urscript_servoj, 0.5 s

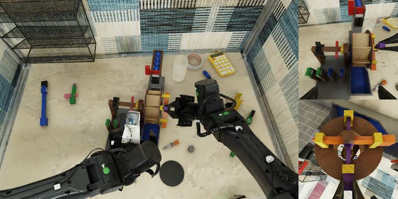R joints 15 80 56 -21 -32 116, 344 -122 174, 44 65 -61, -87 15 -46, 13. L joints -69 89 69 -32 -45 -42, 254 -9 198, 81 -14 -57, -18 -98 -1, 94. Camera 19 -46 827, 49 -2 -87, -5 -100 -1
servoj([0.2645, 1.4037, 0.9781, -0.3583, -0.5503, 2.0243]) # right
rq_move(219) # right
servoj([-1.2028, 1.5557, 1.1957, -0.5619, -0.7915, -0.7385]) # left
rq_move(1) # left

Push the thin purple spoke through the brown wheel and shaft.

servoj([0.3463, 1.2909, 0.7502, -0.0274, -0.4351, 1.9761]) # right
rq_move(255) # right
servoj([-1.2086, 1.5367, 1.1937, -0.5725, -0.8028, -0.7447]) # left
rq_move(0) # left
